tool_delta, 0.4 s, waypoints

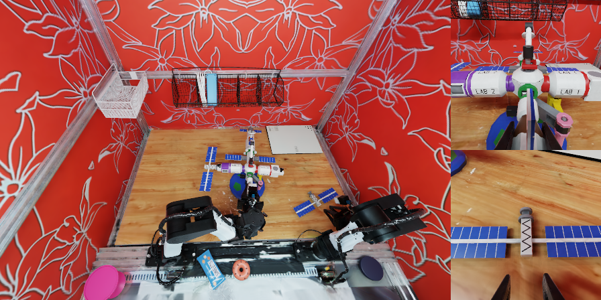R 483 819 324, -36 55 75, 90 0 43, 33. L 110 708 378, 9 4 100, 100 -1 -9, 28. Camera 863, 0 77 64, 100 -1 0

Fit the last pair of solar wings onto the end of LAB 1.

R500500500500500500499 L499500504500500500472
